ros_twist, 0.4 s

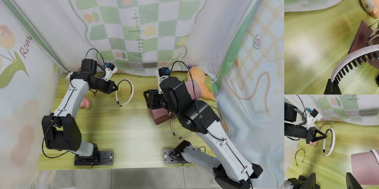R 202 -66 351, 62 50 -61, 29 -87 -41, 47. L 329 107 175, 23 -59 -77, -51 -75 42, 3. Camera -111 -38 954, 46 1 -89, -2 -100 -2

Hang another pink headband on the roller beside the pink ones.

right_twist: {linear: {x: -0.001, y: -0.002, z: 0.003}, angular: {x: 0.01, y: -0.01, z: -0.01}}
right_gripper: {position: 0.048}
left_twist: {linear: {x: -0.082, y: -0.041, z: 0.142}, angular: {x: -0.44, y: -0.98, z: -0.71}}
left_gripper: {position: 0.000}
